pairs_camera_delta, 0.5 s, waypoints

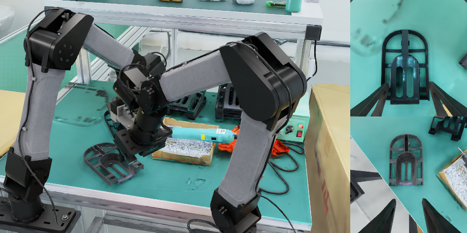R -98 95 993, -29 60 75, 77 -32 55, 55. L -134 11 1240, -18 53 83, 92 -20 33, 84. Camera 664, 0 -87 -50

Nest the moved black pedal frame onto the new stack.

R: position x=+0 y=+0 z=+0 grip=+1 | L: position x=-5 y=+9 z=+0 rotation rx=-1.4 ry=+0.3 rz=+0.5 grip=-1
